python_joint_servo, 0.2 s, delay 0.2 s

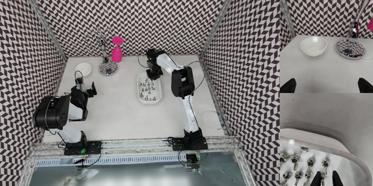R joints 21 136 119 -66 0 6, 453 -131 54, 9 3 -100, 27 -96 -1, 19. L joints 0 91 13 68 -3 -2, 372 317 122, 98 6 -19, 7 -100 3, 91. Camera -184 -2 891, 53 -3 -85, -4 -100 1
right.servo_j([0.367, 2.379, 2.072, -1.161, 0.007, 0.097])
right.gripper.move(0.019)
left.servo_j([0.000, 1.587, 0.230, 1.184, -0.060, -0.032])
left.gripper.move(0.091)

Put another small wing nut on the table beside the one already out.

right.servo_j([0.370, 2.386, 2.006, -1.090, 0.007, 0.100])
right.gripper.move(0.020)
